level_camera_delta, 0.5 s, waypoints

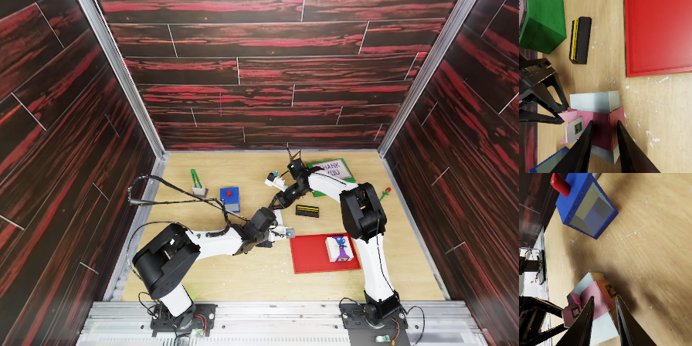R 43 831 506, -73 66 -16, 39 60 70, 31. L 39 834 407, 43 74 52, 2 56 -83, 34. Camera 883, -1 77 64, 100 1 0

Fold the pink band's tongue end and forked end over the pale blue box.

R505490510507502499499 L498504497499500502499
